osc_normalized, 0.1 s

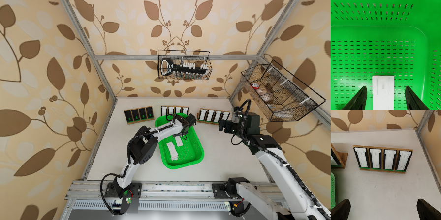R 318 -306 228, 78 -7 -63, -8 -100 1, 94. L 351 -20 53, 37 6 -93, 25 -97 4, 54. Camera -47 61 792, 63 1 -77, 1 -100 -1

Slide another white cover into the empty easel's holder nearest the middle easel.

[0.000, 0.000, 0.000, 0.000, 0.000, 0.000, -1.00, 0.000, 0.002, -0.002, -0.003, 0.002, 0.007, -0.16]
